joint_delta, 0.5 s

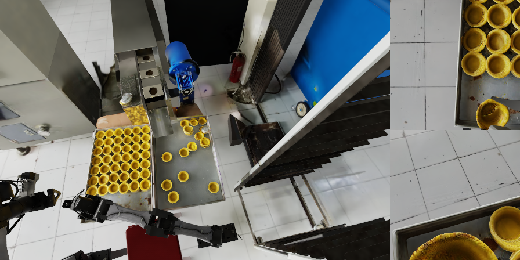R joints 69 149 143 -34 -2 -5, 242 313 114, 24 71 -66, 96 -29 3, 60. L joints 13 77 98 -84 6 11, 275 378 294, 44 2 -90, 3 -100 -1, 92. Camera 45 -217 1062, 49 -9 -87, -18 -98 0

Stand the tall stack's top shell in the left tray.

R494524504478478499498
